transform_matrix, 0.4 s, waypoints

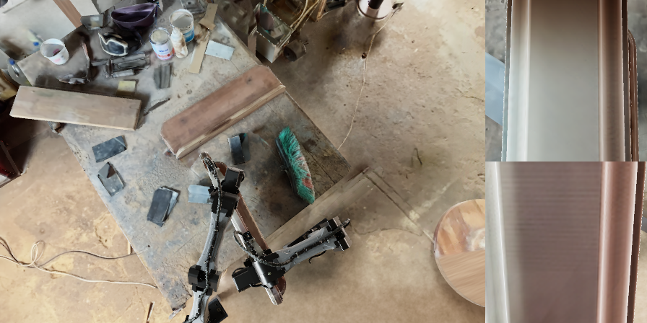R 70 -36 208, 17 -3 -98, -13 -99 0, 37. L 376 -75 190, 49 -4 -87, -12 -99 -2, 37. Camera 98 10 1415, 24 -17 -96, -57 -82 0
right matrix: 0.976 -0.128 0.174 0.070 -0.125 -0.992 -0.026 -0.036 0.176 0.004 -0.984 0.208; gripper: 0.037
left matrix: 0.865 -0.119 0.487 0.376 -0.112 -0.993 -0.044 -0.075 0.488 -0.017 -0.872 0.190; gripper: 0.037

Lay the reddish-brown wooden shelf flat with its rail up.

right matrix: 0.953 0.164 0.256 0.115 0.150 -0.986 0.074 -0.006 0.265 -0.032 -0.964 0.238; gripper: 0.018
left matrix: 0.813 0.127 0.568 0.431 0.135 -0.990 0.027 0.022 0.566 0.055 -0.823 0.250; gripper: 0.019
